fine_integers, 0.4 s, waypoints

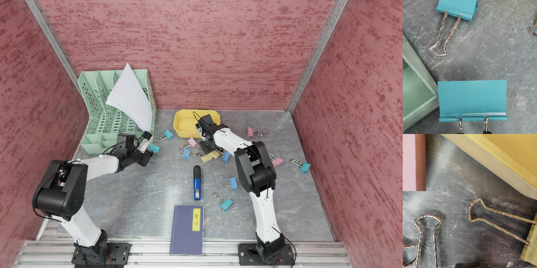R 461 -102 38, 37 7 -92, 53 -84 15, 13. L 413 183 51, 59 -37 -72, -52 -85 1, 15. Camera -117 -64 886, 61 0 -79, 0 -100 0
46122,-10158,3769,29130,8828,6006,1346,41288,18266,5101,26310,-7352,10590,1519

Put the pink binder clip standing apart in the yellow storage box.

46768,-9814,10907,29483,6597,8200,1250,44771,15260,10324,26290,-7344,10696,0
